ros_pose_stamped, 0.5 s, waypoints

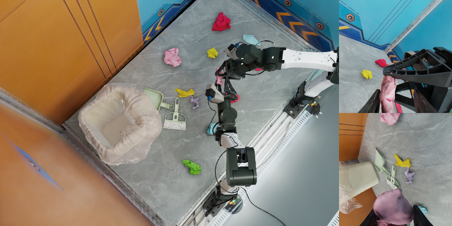R 353 -59 189, 49 51 -71, -49 -51 -70, 46. L 328 -37 195, 69 -72 4, -52 -47 71, 47. Camera 190 471 1410, 17 -20 -97, -74 -67 1
right_pose: {position: {x: 0.3533, y: -0.0589, z: 0.1890}, orientation: {x: -0.857, y: 0.347, z: -0.142, w: 0.353}}
right_gripper: {position: 0.0464}
left_pose: {position: {x: 0.3285, y: -0.0371, z: 0.1954}, orientation: {x: 0.694, y: -0.004, z: 0.504, w: 0.515}}
left_gripper: {position: 0.0469}

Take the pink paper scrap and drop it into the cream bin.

right_pose: {position: {x: 0.3534, y: -0.0588, z: 0.1890}, orientation: {x: -0.857, y: 0.347, z: -0.142, w: 0.353}}
right_gripper: {position: 0.0415}
left_pose: {position: {x: 0.3332, y: -0.0361, z: 0.1874}, orientation: {x: 0.701, y: -0.002, z: 0.502, w: 0.507}}
left_gripper: {position: 0.0386}
